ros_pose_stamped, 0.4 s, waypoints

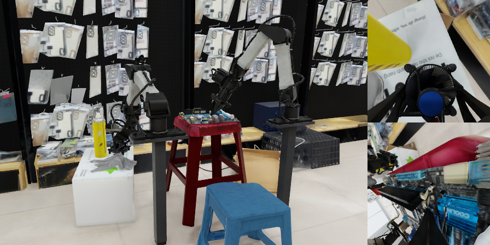R 270 -54 465, 17 49 -85, -29 -80 -52, 0. L 498 379 269, 27 39 -88, 82 -58 0, 91. Camera -1019 617 784, 90 -36 -25, -37 -93 1
right_pose: {position: {x: 0.2695, y: -0.0536, z: 0.4649}, orientation: {x: -0.948, y: 0.164, z: -0.044, w: 0.268}}
right_gripper: {position: 0.0000}
left_pose: {position: {x: 0.4978, y: 0.3791, z: 0.2692}, orientation: {x: -0.861, y: -0.447, z: -0.216, w: 0.112}}
left_gripper: {position: 0.0913}

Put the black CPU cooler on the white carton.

right_pose: {position: {x: 0.2572, y: -0.0703, z: 0.4434}, orientation: {x: -0.956, y: 0.173, z: -0.031, w: 0.234}}
left_pose: {position: {x: 0.5035, y: 0.3796, z: 0.2681}, orientation: {x: -0.855, y: -0.450, z: -0.231, w: 0.115}}
left_gripper: {position: 0.0513}
